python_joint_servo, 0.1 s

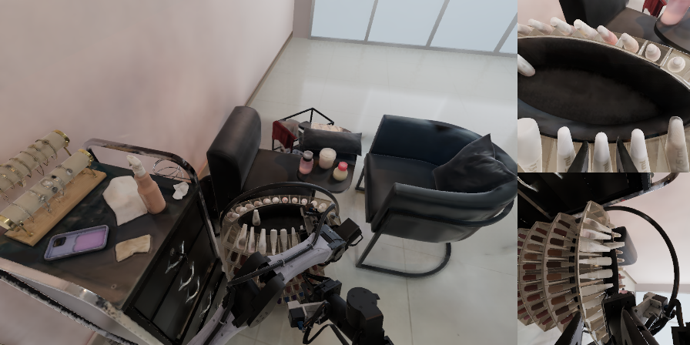R joints 12 13 10 -18 -19 -80, 210 -126 412, 78 52 -35, 44 -7 90, 32. L joints -56 150 130 -53 -49 -64, 413 -164 329, 75 25 -61, 29 -96 -3, 22. Camera -58 2 1111, 70 -2 -71, -5 -100 -2
right.servo_j([0.217, 0.227, 0.168, -0.321, -0.337, -1.394])
right.gripper.move(0.032)
left.servo_j([-0.985, 2.612, 2.271, -0.919, -0.856, -1.124])
left.gripper.move(0.022)

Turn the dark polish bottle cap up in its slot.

right.gripper.move(0.031)
left.servo_j([-0.988, 2.606, 2.267, -0.911, -0.852, -1.128])
left.gripper.move(0.029)
